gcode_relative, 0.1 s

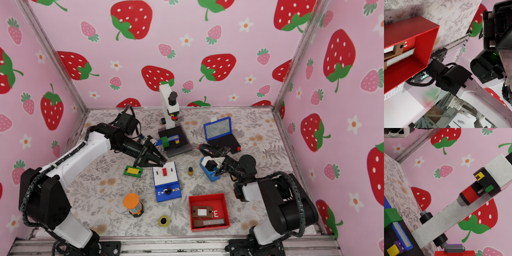R 323 -119 202, 60 80 10, 44 -43 79, 23. L 252 44 221, -21 -85 -49, 34 -53 77, 23. Camera -141 -67 884, 64 -1 -77, -2 -100 -1

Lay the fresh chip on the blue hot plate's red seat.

T1 G91 G1 X0.0 Y0.0 Z0.0 A0.0 B0.0 C0.0 S0.0
T2 G91 G1 X-0.6 Y-0.1 Z-4.6 A2.8 B-2.4 C0.7 S0.0
